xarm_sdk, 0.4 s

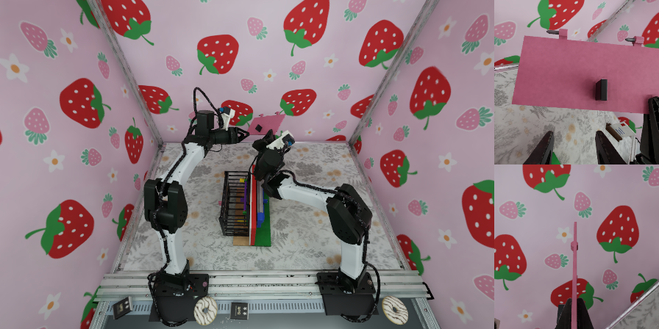R 465 -37 348, 95 -25 17, -6 -71 -70, 3. L 504 68 302, 44 -84 -31, -57 -53 62, 38. Camera -117 65 878, 62 -1 -78, -1 -100 0
right.set_servo_cartesian([465.4, -36.6, 348.5, -76.4, -43.7, -114.1])
right.set_gripper_position(28)
left.set_servo_cartesian([504.3, 68.4, 302.4, 116.8, -45.8, 7.6])
left.set_gripper_position(349)

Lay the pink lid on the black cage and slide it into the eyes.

right.set_servo_cartesian([469.1, -23.4, 329.5, -77.0, -45.5, -112.4])
right.set_gripper_position(0)
left.set_servo_cartesian([506.1, 68.4, 311.2, 115.6, -48.1, 8.5])
